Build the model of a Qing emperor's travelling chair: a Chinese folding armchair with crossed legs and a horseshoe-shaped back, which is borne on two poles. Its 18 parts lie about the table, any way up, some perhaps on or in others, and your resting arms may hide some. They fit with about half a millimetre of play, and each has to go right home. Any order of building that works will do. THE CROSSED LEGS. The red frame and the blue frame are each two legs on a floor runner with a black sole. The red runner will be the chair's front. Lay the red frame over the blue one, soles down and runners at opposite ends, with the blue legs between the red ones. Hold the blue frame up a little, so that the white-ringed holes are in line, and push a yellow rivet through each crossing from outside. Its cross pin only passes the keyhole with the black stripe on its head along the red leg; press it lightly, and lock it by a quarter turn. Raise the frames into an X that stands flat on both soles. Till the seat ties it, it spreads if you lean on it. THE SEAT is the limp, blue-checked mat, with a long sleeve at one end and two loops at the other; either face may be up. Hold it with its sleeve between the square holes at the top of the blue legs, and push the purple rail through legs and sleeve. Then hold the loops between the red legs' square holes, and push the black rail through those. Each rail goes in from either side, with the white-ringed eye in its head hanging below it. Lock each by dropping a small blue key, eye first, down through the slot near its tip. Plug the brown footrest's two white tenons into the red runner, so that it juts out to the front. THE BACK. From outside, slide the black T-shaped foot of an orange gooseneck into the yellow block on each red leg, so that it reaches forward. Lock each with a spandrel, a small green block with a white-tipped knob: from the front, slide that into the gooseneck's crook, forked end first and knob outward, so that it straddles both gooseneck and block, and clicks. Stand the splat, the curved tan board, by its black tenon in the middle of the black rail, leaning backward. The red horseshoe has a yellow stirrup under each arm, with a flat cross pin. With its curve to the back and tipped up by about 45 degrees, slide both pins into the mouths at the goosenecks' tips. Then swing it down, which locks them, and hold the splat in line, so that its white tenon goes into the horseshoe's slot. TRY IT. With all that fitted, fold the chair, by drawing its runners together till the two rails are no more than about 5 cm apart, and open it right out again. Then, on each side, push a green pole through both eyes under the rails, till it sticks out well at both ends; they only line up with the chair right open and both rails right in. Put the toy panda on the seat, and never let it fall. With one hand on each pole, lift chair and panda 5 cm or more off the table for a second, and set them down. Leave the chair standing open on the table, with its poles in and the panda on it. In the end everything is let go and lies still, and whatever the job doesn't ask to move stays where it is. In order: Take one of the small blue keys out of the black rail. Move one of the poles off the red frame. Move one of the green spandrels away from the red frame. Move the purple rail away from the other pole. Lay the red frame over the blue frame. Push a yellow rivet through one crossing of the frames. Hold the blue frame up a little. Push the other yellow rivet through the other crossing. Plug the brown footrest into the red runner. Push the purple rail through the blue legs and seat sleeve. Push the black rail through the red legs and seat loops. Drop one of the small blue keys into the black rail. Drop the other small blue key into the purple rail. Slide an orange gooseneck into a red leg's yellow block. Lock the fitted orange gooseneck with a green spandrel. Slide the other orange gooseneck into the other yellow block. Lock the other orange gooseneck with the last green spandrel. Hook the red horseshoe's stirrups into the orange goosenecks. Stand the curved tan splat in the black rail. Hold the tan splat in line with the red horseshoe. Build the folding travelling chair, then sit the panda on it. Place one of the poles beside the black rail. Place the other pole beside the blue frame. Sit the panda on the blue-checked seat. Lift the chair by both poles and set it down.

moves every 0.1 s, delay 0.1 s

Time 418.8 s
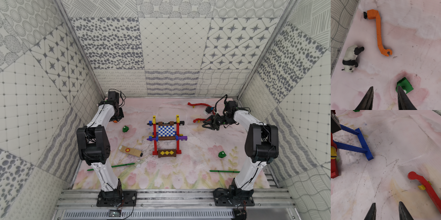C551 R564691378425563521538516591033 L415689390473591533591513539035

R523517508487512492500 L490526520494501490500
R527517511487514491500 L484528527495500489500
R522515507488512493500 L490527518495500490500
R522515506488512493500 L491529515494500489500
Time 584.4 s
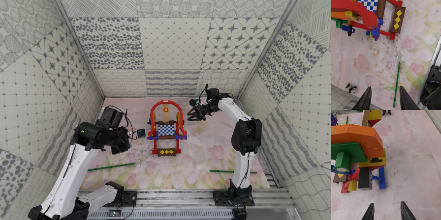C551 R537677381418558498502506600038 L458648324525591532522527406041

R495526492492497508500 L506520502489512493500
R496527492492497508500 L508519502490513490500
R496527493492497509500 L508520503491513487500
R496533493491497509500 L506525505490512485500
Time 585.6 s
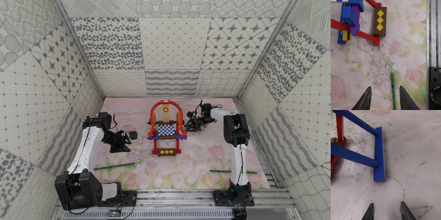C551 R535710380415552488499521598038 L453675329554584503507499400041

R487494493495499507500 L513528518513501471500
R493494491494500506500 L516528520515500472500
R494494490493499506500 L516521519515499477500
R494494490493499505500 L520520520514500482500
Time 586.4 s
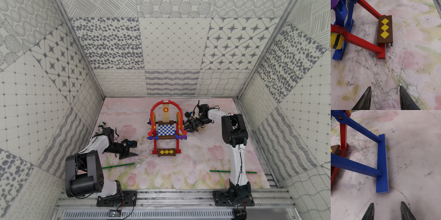C551 R531709379413547487497523597038 L461698333577563512504513401041

R498501497 L524515515507500492500
R499501498 L520509513505500492500
L519505510503500492500
L518503508501500492500
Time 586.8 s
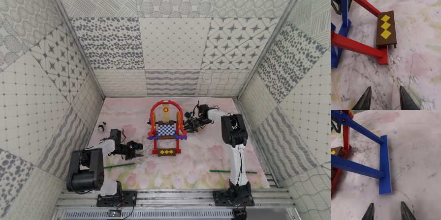C551 R530708378412546485497524597038 L467705336577562515503520402041

L517502504499500493500
L515501503498500493500
L514501501497500493500
L514503500497500493500
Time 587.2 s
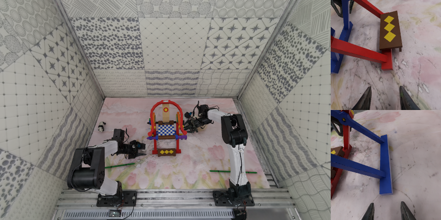C551 R530709378412546485497525597038 L470706338578560516503523403041

L514503498497500494500
L513503499497500494500
L510500499497500494500
L507500499497500495500
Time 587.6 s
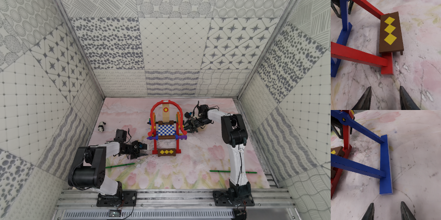C551 R530709378412546485497525597038 L473708339579559517504523403041

L506499497496501495500
L505500496496501495500
L505500495496502495500
L506499495496502495500
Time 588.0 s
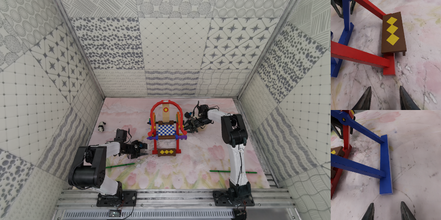C551 R530709378412546485497525597038 L473708339579559518505523403041

L505498496497502496500
L504497497498501496500
L503497498499501497500
L502498499
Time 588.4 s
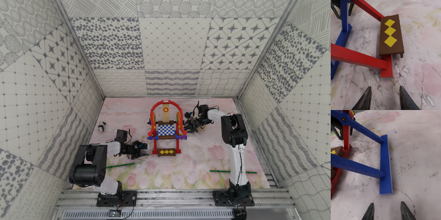C551 R530709378412546485497525597038 L474708338581557515504520402041

hold
hold
hold
hold
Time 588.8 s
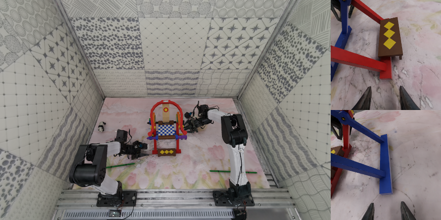C551 R530709378413546485497524597038 L474708338582556515504520402041

hold
R493503499 L506504502
R488506498 L511507502
R485507497 L513509503
R484505498 L510510504
R489502500 L505509504502498502500
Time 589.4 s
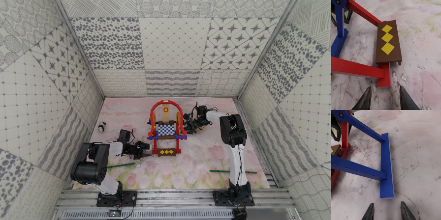C551 R527711377413546485496524597038 L478709338583555512502519402041

R491502502 L503508505503497502500
R492502502 L502509505503497503500
R491502500 L503510504502497503500
R489503499 L504511505502498503500
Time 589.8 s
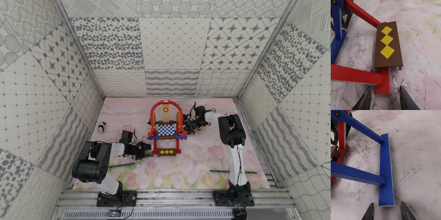C551 R525712377413546485496523597038 L481710338583554512503518402041

R490503499 L503510505502498503500
R493501500 L500508505502497503500
R496501501 L499506503502498503500
R497500501 L499505502502498503500
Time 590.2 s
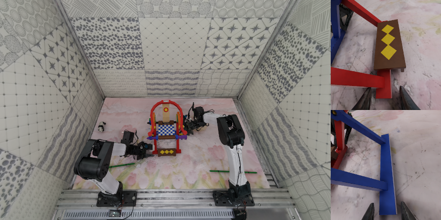C551 R523713376413546485496523597038 L482711338583554513503518402041

R498500501 L499505502502499503500
R498500500 L499505502503499503500
R498500500 L499504501502499502500
R498500500 L499503501
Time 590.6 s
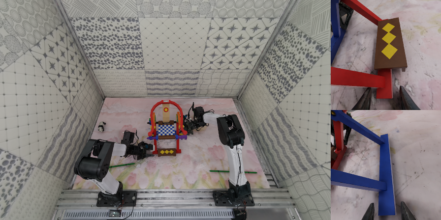C551 R523713377413546486496523597038 L482712339582555514504519402041

L499501501
hold
hold
R500500500500500500462 L499501500500500501460
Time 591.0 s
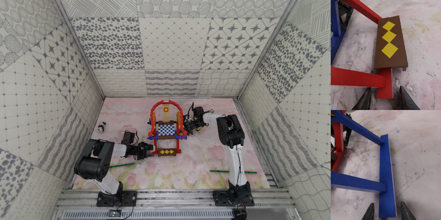C551 R522713377413546486497524597038 L482713339582556515504520402041

R500500500500500500462 L499500500500500500460
R500500500500500500478 L499500499500500500478
R500500500500500500477 L499500499500500500478
R500500500500500500477 L499500499499500500478
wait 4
R501499498498500500490 L500499503502500500490
R502498496496499500490 L501499506504500501490
R503498495494500500490 L501498509506500501490
R504497494493500500490 L501498511508499501490
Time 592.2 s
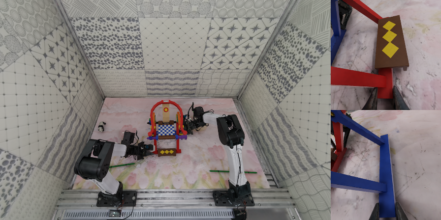C551 R522713377413546485497524597023 L482713339581556515504521402023

R506496492491500500490 L501497514509499501490
R507495491490500500490 L502496518511499501490
R507494491489501500490 L502495521512500501490
R507493489488501500490 L503494524514500501490
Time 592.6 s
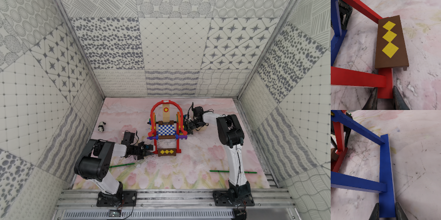C551 R522713376413547484496526597023 L482713339581556516504522403023

R507493488487501500490 L503493527515500501490
R507492487486501501490 L503492530516499501490
R507492486485501501490 L504491533517499502490
R506492486485501501490 L503490535518499502490
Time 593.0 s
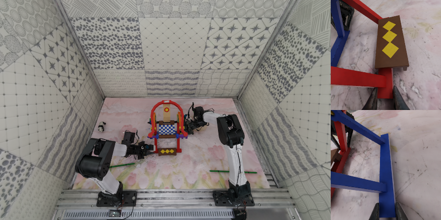C551 R523713375413547483497530595023 L483713341582555517503526403023

R506491486485501502490 L503490537518499502490
R505491486486501502490 L503489537518498502490
R505490487487501502490 L502489535517497502490
R503490487488500502490 L501489535516497502490
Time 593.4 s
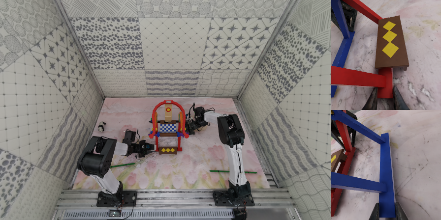C551 R525713374414547481499536593023 L484713344582553519501532405023

R502490487488500503490 L501488536516496501490
R502490486488500503490 L501488536516496501490
R502490487489500503490 L501489535514496501490
R502491489490500503490 L501490534513496502490
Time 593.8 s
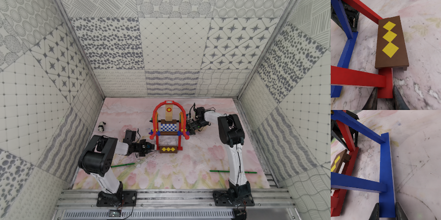C551 R526713374414546480500539592023 L484712345583552520500536407023

R501491489491500503490 L500490533512496502490
R499491490493500503490 L500491530511495502490
R499491490493499503490 L499491529510495501490
R499491490494499503490 L499491528510495501490
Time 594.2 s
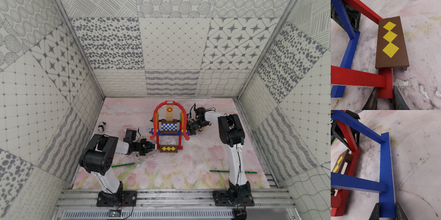C551 R527713373414546479500542591023 L485712347583552520499538408023

R499491490494499503490 L499491528510495501490
R498491491494499503490 L499491527510495502490
R497491491495499504490 L499491525509495502490
R496491493497499504490 L498491521507495501490
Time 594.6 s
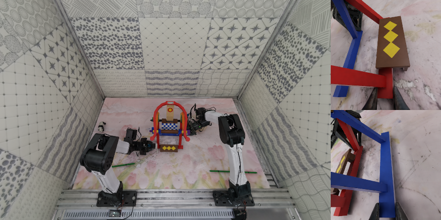C551 R528713372414546478501545589023 L486712349583552522499541409023

R495492496499499504490 L498492517506496500490
R495492498501499504490 L498492513505497499490
R495493500502499504490 L499492509504498498490
R496493502503499504490 L499493506502499498490
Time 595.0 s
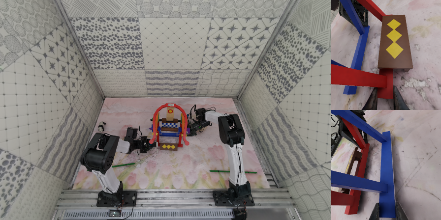C551 R528712371414545476501549587023 L485712352581553526500544410023

R497494502503499504490 L500494503
R497495503503499503490 L501494501
R498496503503499503490 L501495499500501497490
R498496503503500502490 L501496498499501497490
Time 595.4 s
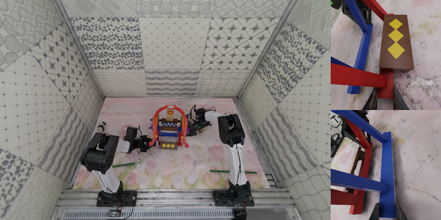C551 R527711370413543476500549587023 L485712354579553529502547412023

R498497503 L501496497499501497490
R499498502 L502496496499502497490
R500498502 L503497496499502498490
R500498501 L503497496499502498490
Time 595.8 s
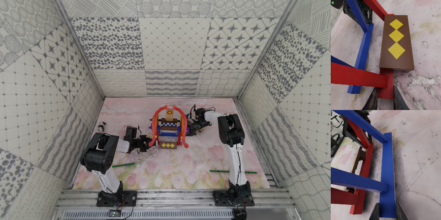C551 R527711371413543476499547588023 L484711354579553530502547412023

R501498501 L503497496
L503497496
L503497496
L503497496
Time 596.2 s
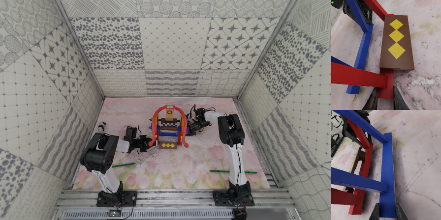C551 R527711371413542476499547588023 L484712354580553530503546411023

R501498501 L503497497
R501497501 L503497498
R501497501 L502497499
R501497501 L502497499
R501497501 L502497499
R501497501 L502497499
R500498501 L502497499
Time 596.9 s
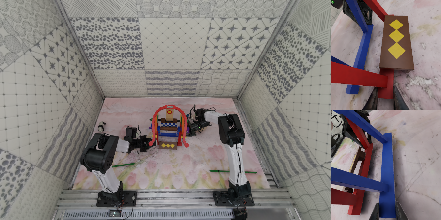C551 R527711371413542476499547588023 L484712354580553529503545411023

R500498501 L502498499
L502499499
L502499499
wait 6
R499500500 L501498500502501499490
R498499499499500500490 L500497502
R497498497498499500490 L500496503504501499490
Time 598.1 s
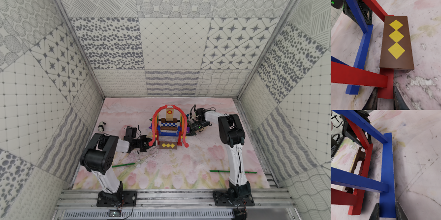C551 R527711371413542476499547588023 L485711354580552529503545411023

R497498496497499500490 L501495504505501499490
R497498495496499500490 L501495505506501499490
R497498495496499500490 L500495505506500500490
R497499495496499500490 L500495505507500500490
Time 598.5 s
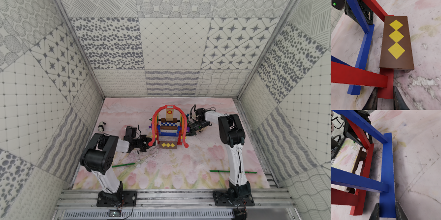C551 R527710370412542476499549587023 L485710354580551530503547412023

R497499495496498500490 L500496505507500500490
R497500496497498500490 L500498504505500500490
R497502497 L500500502504500500490
R497504498 L499502500
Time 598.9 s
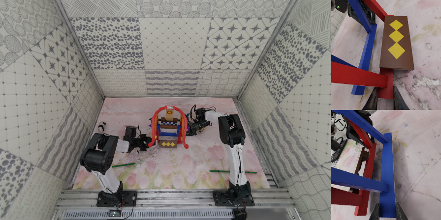C551 R527709369412541475499551586023 L485709356581550532503550414023

R497504498 L499503499
R497504498 L499503499
R497505498 L500503498
R497505498 L500504498
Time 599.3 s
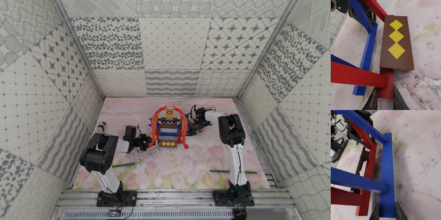C551 R527709369412540475499552586023 L485709356581549532503552414023

R497506498 L500504498
R498507497 L499505497
R498508497 L499506496
R498508496 L499506496
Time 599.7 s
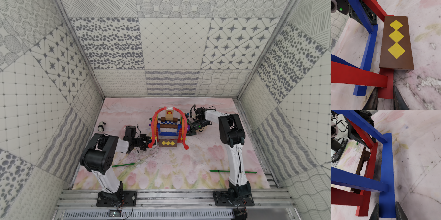C551 R526708370412540474498551586023 L485709357581548533503554416023

R499506498 L499504498
R500504499 L500503500
R500503499 L500502500
R500503499 L500502500
